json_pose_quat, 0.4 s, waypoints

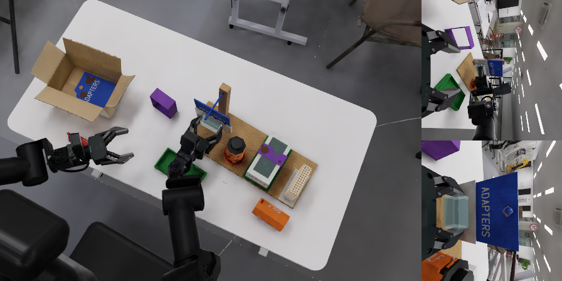R 586 -92 97, 97 -3 -25, -3 -100 0, 68. L 399 96 124, 70 -70 -10, -71 -71 0, 75. Camera 188 -314 1340, 27 15 -95, 49 -87 0
{"right": {"position": [0.586, -0.092, 0.097], "rotation": [0.009, 0.792, -0.014, 0.611], "gripper": 0.068}, "left": {"position": [0.399, 0.096, 0.124], "rotation": [0.257, 0.686, -0.283, 0.619], "gripper": 0.075}}

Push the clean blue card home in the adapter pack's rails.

{"right": {"position": [0.585, -0.092, 0.097], "rotation": [0.007, 0.793, -0.015, 0.609], "gripper": 0.082}, "left": {"gripper": 0.076}}
